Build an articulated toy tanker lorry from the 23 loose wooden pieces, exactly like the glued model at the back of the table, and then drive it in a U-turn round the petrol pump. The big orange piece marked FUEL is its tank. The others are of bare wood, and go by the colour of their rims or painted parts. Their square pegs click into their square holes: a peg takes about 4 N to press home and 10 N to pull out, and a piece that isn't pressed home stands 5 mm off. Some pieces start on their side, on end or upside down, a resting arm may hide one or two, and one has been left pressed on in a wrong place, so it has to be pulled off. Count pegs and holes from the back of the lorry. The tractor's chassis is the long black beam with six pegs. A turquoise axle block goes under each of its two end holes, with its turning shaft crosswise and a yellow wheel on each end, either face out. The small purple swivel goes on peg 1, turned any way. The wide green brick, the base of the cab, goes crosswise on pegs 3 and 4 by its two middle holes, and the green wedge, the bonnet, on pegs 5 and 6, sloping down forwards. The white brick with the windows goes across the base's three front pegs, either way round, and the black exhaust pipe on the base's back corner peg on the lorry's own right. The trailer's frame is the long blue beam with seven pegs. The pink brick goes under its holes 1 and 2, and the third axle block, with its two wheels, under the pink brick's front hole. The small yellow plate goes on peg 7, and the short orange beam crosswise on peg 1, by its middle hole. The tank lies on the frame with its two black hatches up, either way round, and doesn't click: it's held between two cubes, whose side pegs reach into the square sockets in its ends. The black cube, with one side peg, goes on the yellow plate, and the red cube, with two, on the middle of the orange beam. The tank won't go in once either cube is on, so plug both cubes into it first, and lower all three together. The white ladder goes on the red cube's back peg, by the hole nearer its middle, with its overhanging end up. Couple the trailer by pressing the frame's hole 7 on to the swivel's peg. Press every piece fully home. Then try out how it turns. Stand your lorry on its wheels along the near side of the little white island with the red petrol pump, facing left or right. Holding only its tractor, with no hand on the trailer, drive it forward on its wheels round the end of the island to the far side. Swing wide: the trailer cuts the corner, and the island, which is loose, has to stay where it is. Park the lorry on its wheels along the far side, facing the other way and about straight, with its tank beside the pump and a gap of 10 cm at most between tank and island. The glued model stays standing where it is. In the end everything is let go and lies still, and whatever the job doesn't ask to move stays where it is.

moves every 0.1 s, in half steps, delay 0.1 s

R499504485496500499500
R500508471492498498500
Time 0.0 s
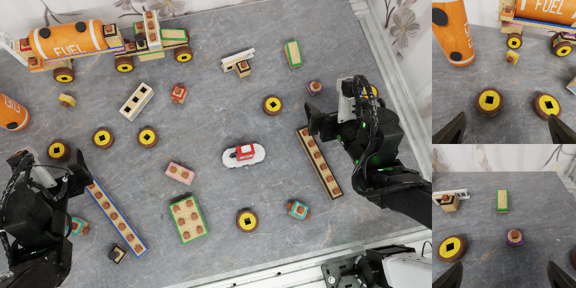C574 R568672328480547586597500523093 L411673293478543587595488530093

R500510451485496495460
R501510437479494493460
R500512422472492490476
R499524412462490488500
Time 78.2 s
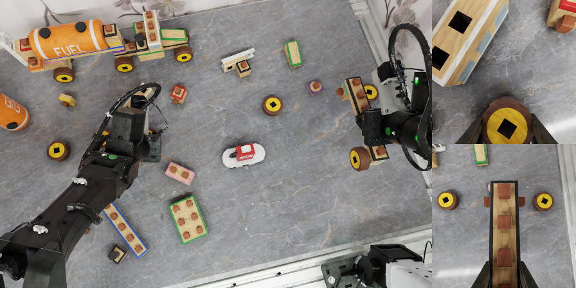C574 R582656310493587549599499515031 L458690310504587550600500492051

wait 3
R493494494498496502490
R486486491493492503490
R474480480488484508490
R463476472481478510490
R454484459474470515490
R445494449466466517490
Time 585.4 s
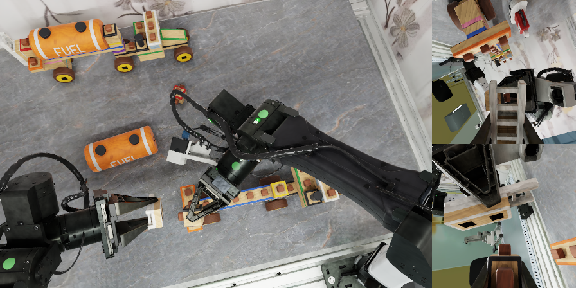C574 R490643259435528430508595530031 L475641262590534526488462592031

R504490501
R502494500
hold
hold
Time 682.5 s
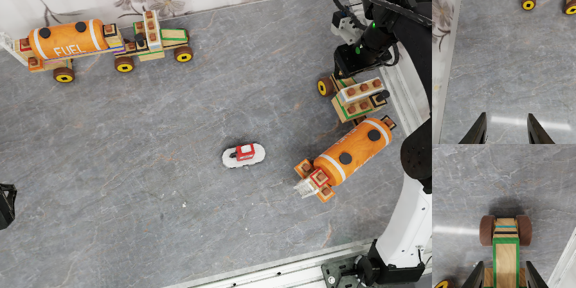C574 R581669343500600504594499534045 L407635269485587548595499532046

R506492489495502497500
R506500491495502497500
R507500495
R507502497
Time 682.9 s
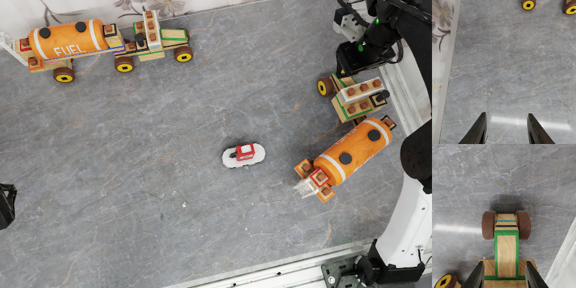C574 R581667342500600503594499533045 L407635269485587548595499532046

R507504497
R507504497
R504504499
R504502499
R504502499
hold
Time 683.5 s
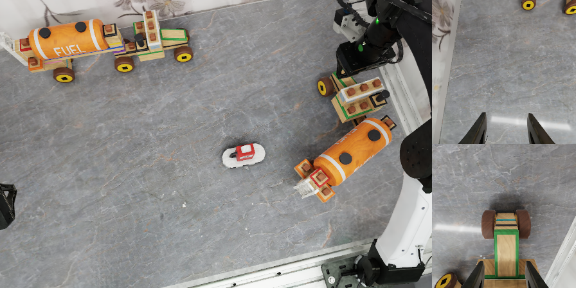C574 R581667342500600502594499533045 L407635269485587548595499532046

hold
hold
R502494498500504498500
R500484498499508496500
R501476496500518492500
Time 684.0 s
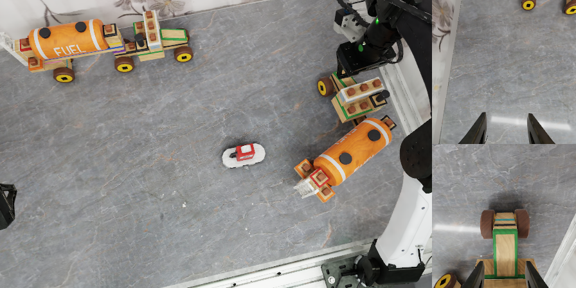C574 R582667342501600501595498532045 L407635269485587548595499532046

R498468498500524490500
R497466493503534484500
R494464490502540482500
R497466487505546478505
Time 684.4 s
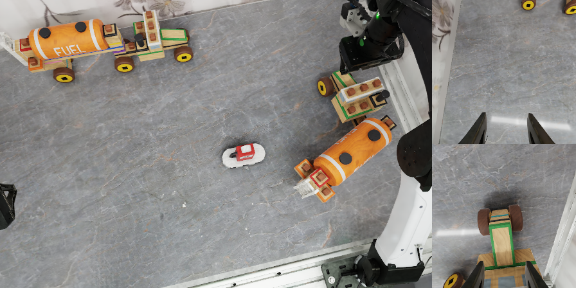C574 R582662342507600502598493520045 L407635269485587548595499532046

R499464487507548479505
R501468484509550477500
R503466484511552476500
R503464486516552475500
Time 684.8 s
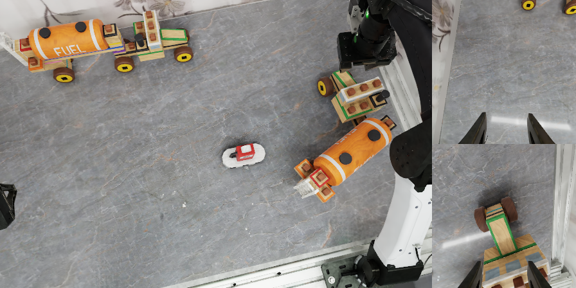C574 R581659340518598501598483498050 L407635269485587548595499532046

R503460486520550476500
R503462486522550476500
R505458485525550477500
R504456482528550475500
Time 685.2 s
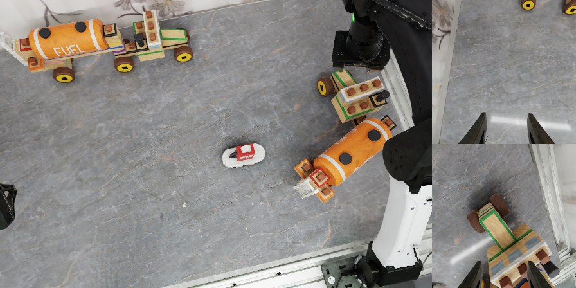C574 R580657338529596501593472474050 L407635269485587548595499532046

R505452478532548476500
R505448477536548477500
R505444477540546478500
R504446480543546479500
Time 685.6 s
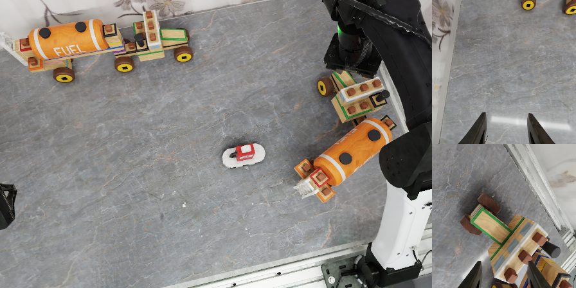C574 R579655335540592501581465452050 L407635269485587548595499532046

R504450482545544479500
R501458484547544479500
R501460484549542480500
R501466484553542481500
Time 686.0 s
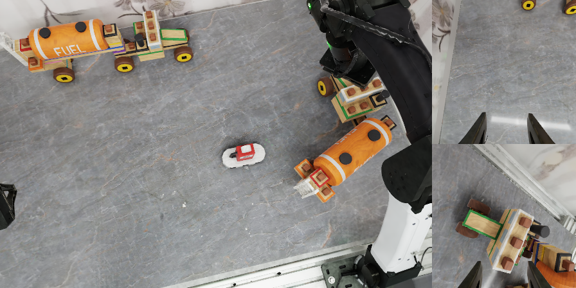C574 R578653331550587505566466433050 L407635269485587548595499532046

R501468484555540483500
R503474486557538484500
R502478492558536486500
R505482497556532487500
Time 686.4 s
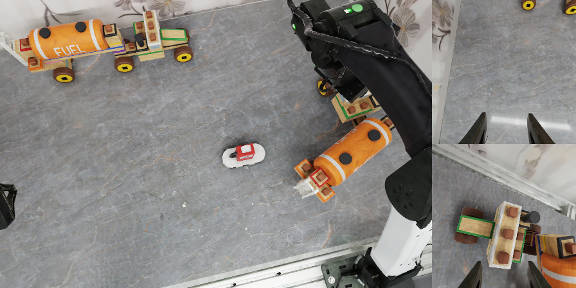C574 R577654326559580510549474417050 L407635269485587548595499532046

R506486501554528489500
R509486506547524492500
R510484508542518493500
R508478510536512495500
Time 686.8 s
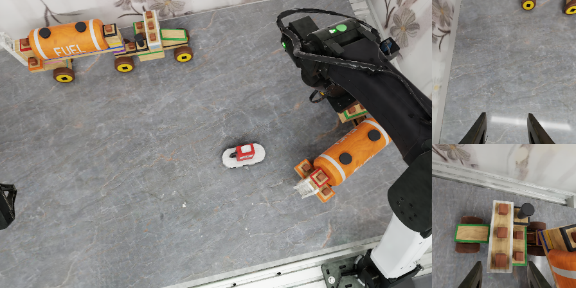C574 R578658325565575515536487408050 L407635269485587548595499532046

R508476510528506496500
R508476510521502496500
R509480508517500496500
R511482504515500495500
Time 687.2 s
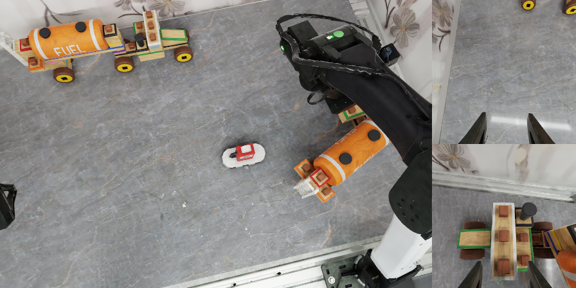C574 R578660326566573518532494406050 L407635269485587548595499532046

R509476504515500497500
R509470504513500497500
R509466504513500497500
R510466502513500497500
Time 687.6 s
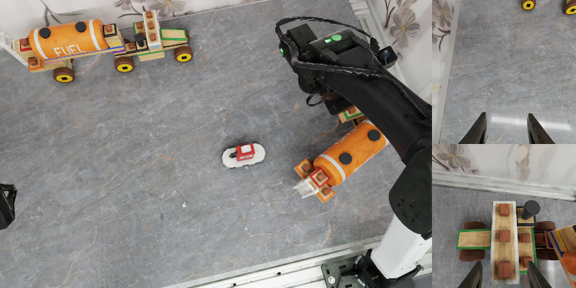C574 R578661326566573518532495405050 L407635269485587548595499532046

R510466502513500497500
R510466502511500496500
R508470502509500496500
R506484501505500497500
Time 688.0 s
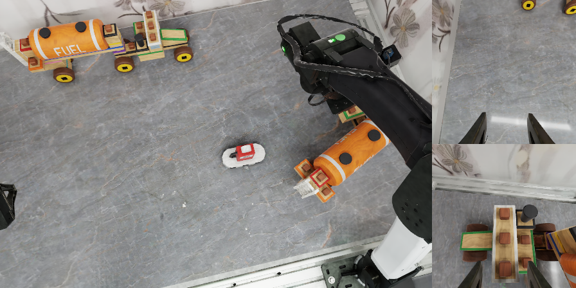C574 R579658326566572521532498405050 L407635269485587548595499532046

R504496501
hold
hold
hold
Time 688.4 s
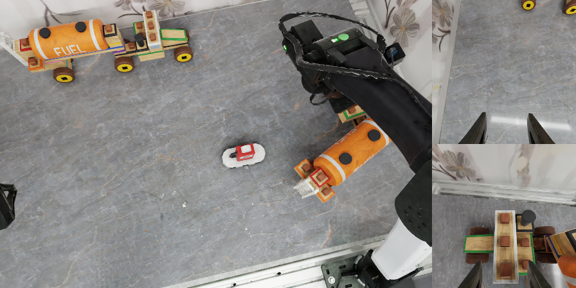C574 R579657327567570522532499405050 L407635269485587548595499532046

R506514501
R510524502
R510526502
R509524506
R507520508
R507520508
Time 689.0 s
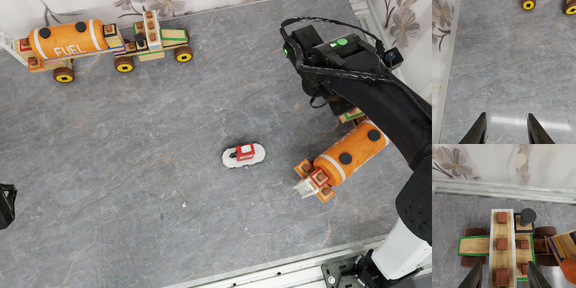C574 R581660326568570522531499405050 L407635269485587548595499532046

R507520508
R507520508
R507520508
R505516507
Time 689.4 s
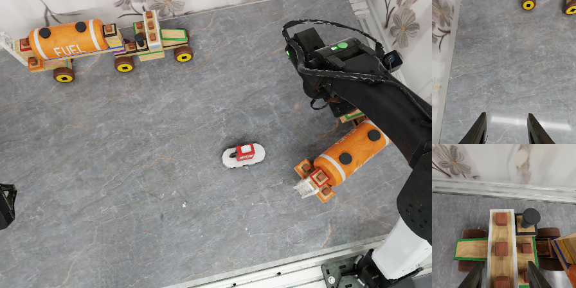C574 R582663326567570522531499405050 L407635269485587548595499532046

R503510507
R501506506
R501506504
R502506502
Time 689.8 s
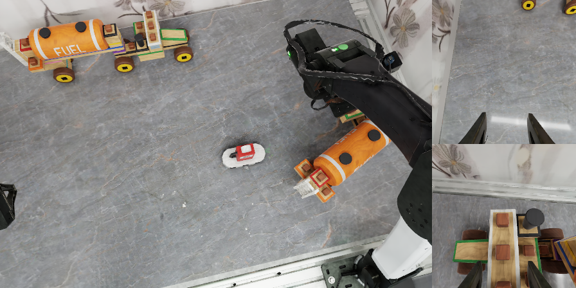C574 R582664327567571522532500405050 L407635269485587548595499532046

R502506502
R502506500
R500504500
hold
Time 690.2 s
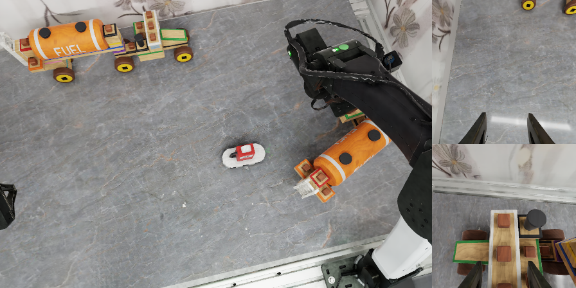C574 R582664327567571523532500405050 L407635269485587548595499532046

R498502500500500500460
R500502500500500500460
R498502500500500500468
R498502500500500500470
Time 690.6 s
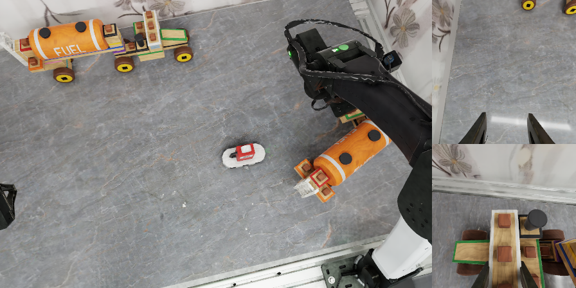C574 R582664327567571523533499406031 L407635269485587548595499532046

R498502500500502500470
R500502500500502500470
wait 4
R494504509500492500490
R490504518500484500490
R479504532500470500490
R472502543502456500490
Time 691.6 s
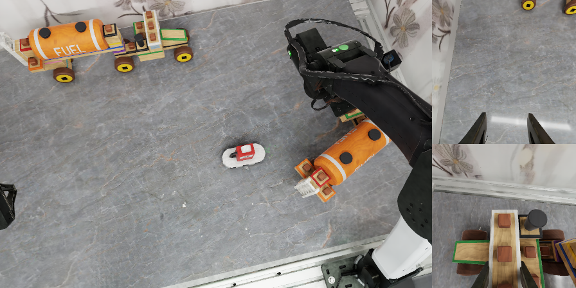C574 R582664328567570524535499406031 L407635269485587548595499532046

R463502549500446500490
R452502553500440502490
R441502555499438504490
R433502553497434503490
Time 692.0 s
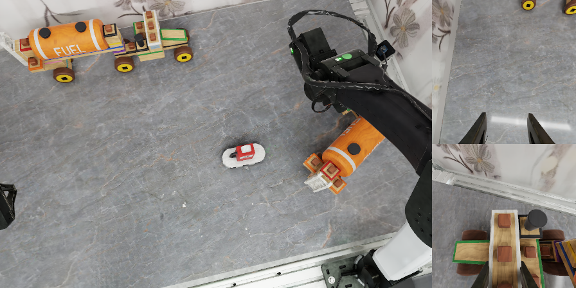C574 R581664334563568538552500414031 L407635269485587548595499532046

R424502547497432505490
R417502544495428505490
R408502538493426505490
R403502532493424505490
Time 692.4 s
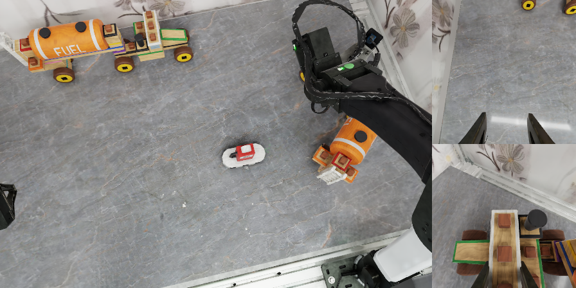C574 R576664341553568552570499429031 L407635269485587548595499532046

R400500526493422503490
R400502519493422503490
R399500513493422503490
R398500509494422501490
